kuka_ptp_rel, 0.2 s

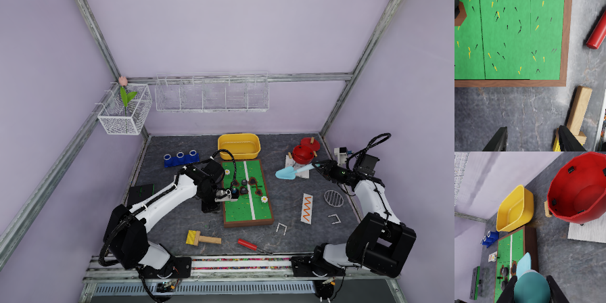R joints -28 79 56 -26 -54 17, 358 -337 197, 72 54 -44, -1 -62 -78, 23. L joints -37 85 67 -64 12 47, 203 101 125, -2 -26 -96, -100 -7 4, 47. Camera -118 54 877, 64 0 -77, -1 -100 -1

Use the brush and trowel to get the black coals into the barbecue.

R: GRIP(0.0)
L: PTP_REL {A1 -3.59, A2 -2.78, A3 -4.60, A4 0.40, A5 -2.84, A6 -0.87}
L: GRIP(47.8)
